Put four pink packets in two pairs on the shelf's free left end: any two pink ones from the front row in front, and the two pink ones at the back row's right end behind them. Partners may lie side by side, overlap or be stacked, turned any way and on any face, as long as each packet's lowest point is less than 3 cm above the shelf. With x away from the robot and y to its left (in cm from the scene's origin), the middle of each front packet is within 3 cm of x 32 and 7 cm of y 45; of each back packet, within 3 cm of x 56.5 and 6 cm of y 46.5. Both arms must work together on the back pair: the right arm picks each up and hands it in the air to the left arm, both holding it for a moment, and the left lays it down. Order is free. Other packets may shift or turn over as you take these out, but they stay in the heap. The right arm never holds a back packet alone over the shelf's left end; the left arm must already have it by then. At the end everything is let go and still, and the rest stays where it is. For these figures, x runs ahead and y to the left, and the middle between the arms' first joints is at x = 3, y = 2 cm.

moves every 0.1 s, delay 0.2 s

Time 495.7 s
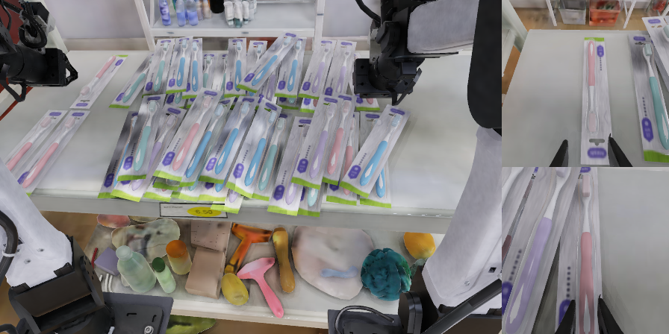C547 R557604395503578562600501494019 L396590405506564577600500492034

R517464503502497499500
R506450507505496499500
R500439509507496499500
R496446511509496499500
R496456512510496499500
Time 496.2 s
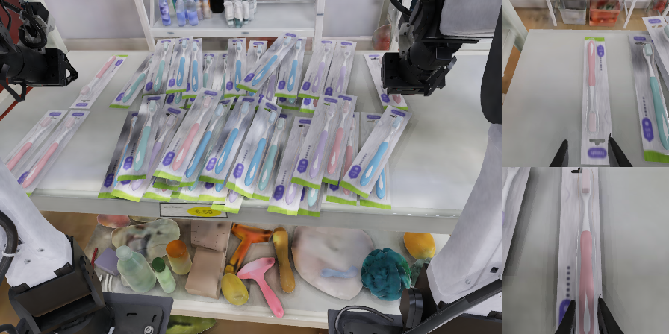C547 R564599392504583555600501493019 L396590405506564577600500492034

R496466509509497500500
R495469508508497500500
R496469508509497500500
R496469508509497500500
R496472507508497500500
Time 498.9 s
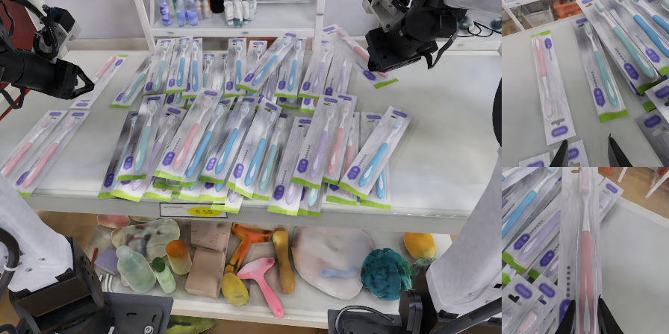C547 R548585388486577562592487537019 L413588392527567569589510455034

R462502479502472494500 L545479478512530506500
R463503478502472494500 L544479477512530506500
R462504478503471494500 L545481477512530505500
R463504478503471495500 L544481477513530505500
R463504477503471495500 L544481476514530504500
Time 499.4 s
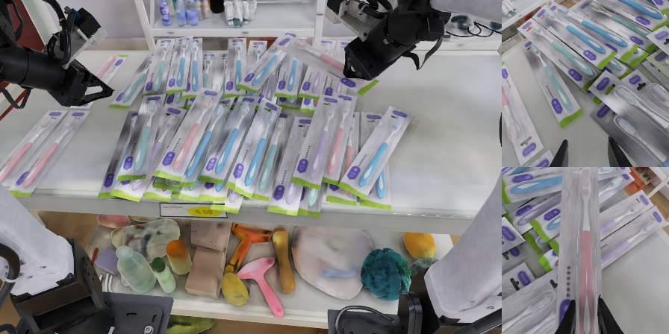C547 R534584382471576558571476567019 L429585382546566559565520426034

R463503477503472496500 L543481476514530504500
R462503477504472496500 L543481475514529503500
R463503477504472497500 L543481476514529502500
R463504476504472497500 L542480475515529501505
R464504476505472498500 L541481476515528500505
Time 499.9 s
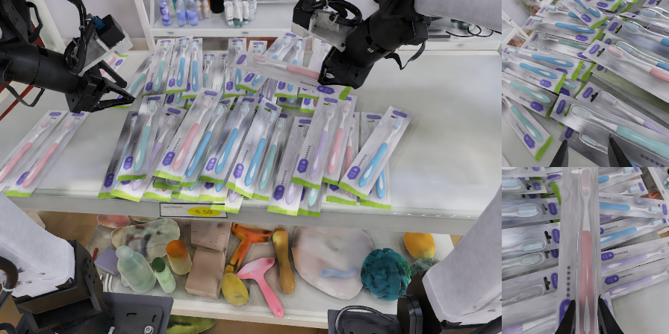C547 R521584376457574551543467584019 L444582373562564545535529411036

R473504480503479499500 L530481483513521499500
R477503481502481499500 L527482485512519499500
R478503482502483499500 L525482485511517498500
R477503482502483500500 L526481486511517498500
R481503485501486501500 L521481489511514497500
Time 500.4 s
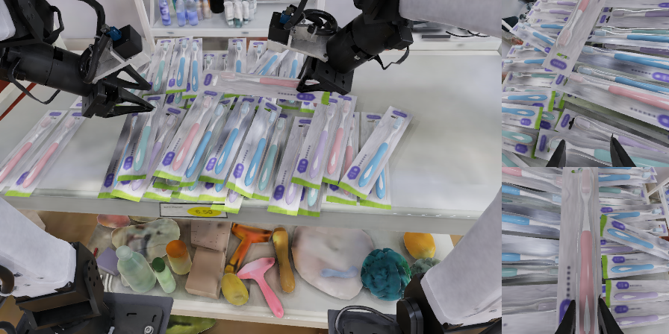C547 R513584372448573544521461590019 L453581367570563535513536408039

R483503485500488501500 L515481493510509497500
R484504486500489501500 L510481496508506497500
R484504486500489501500 L508482496506504496500
R486504486499490501500 L508483497505503496500
R486505486499490501500 L507483497505503496500
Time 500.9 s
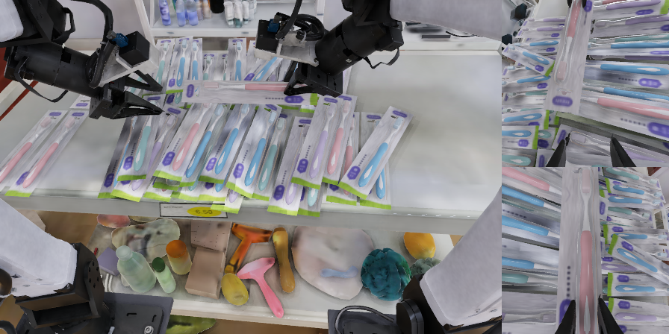C547 R508583370443572540509457590019 L457581365573562531504541409039

R486505487499490501500 L507484497505503496500
R487505487498491501500 L506485498505502497500
R490505489498493501500 L504488500504501498500
R492505491497495501500 L502493500
R494505492497497501500 L501498500
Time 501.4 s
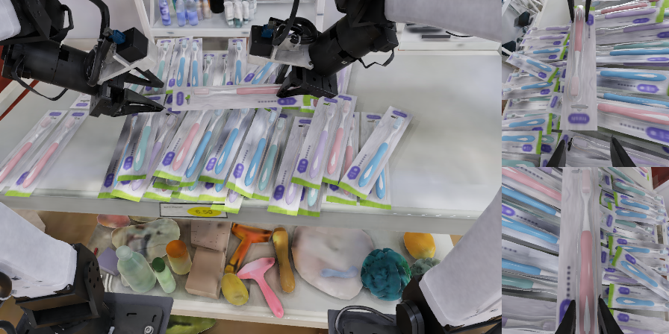C547 R505583368440571537500454589019 L458577364575558531503544410039

R494505492496497501500
R494505492496497501500
R494505493497498501500
R495504496498498501500
R498504497
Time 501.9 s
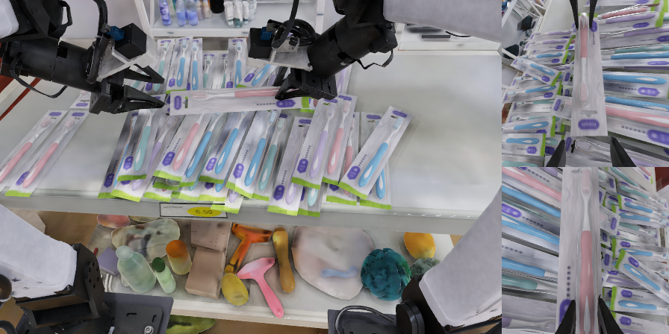C547 R504583367439571535499455589019 L459576364576557532503545411039

R499504498
R500504498
R500505499
R500505499
R500504499
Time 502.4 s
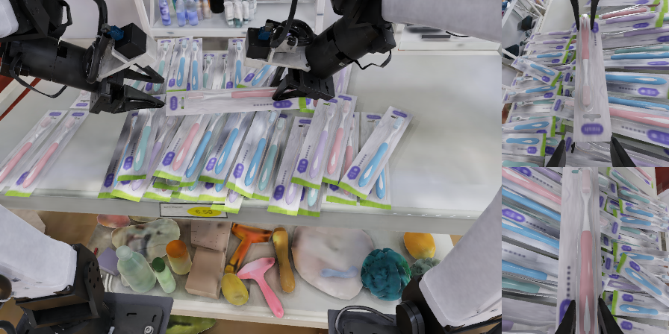C547 R503583366438571534498455589019 L459576364576557532503545411039

R501503500
R500503500
R500502500
hold
hold
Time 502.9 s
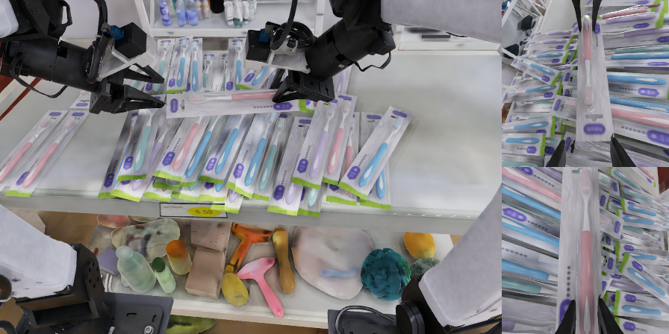C547 R503584366438571533498456590019 L459576364576557532504545411039

hold
L509502501
L518504501500499501500
L523506499498498501500
L521509498494496501500
L515510499493495501500
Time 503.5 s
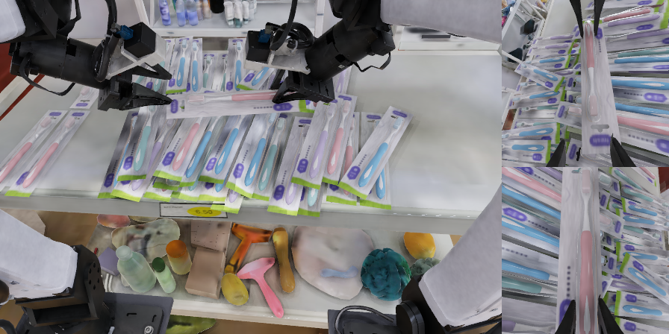C547 R503584366438571533498456590019 L464575364576556533501550413039

L510513501494495501500
L506513502495495501500
L505513502495496501500
L505512502496497501500
L504511502497498501500
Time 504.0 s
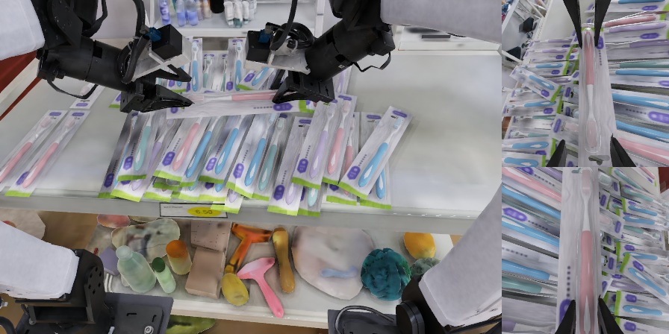C547 R503584366438571533498456590019 L470577365575557533503547412039

L504512502497498501495
L504513503497498501495
L502512502497498501500
L500511501497499501500
L498510501497499501500
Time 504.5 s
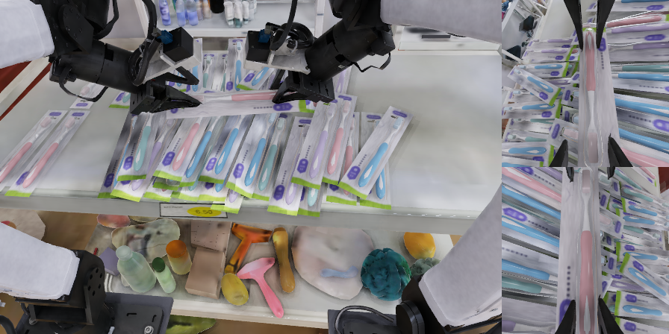C547 R503584366438571533498456590019 L473579366575557534504547412035

L498509501497499501500
L498509501497499501500
L499509501
L499509501
L499507500498499501495
L499503500499500500495
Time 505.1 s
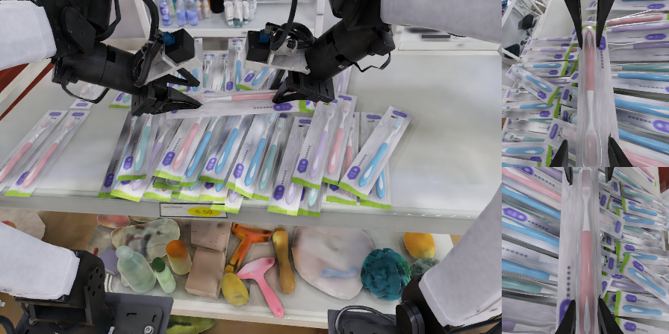C547 R503584366438571533498456590019 L473580366574558533505545411035

L500501500500500500490
L500500501500500500490
L500500500500500500490
L500499500500500500490
L500499500500500500491
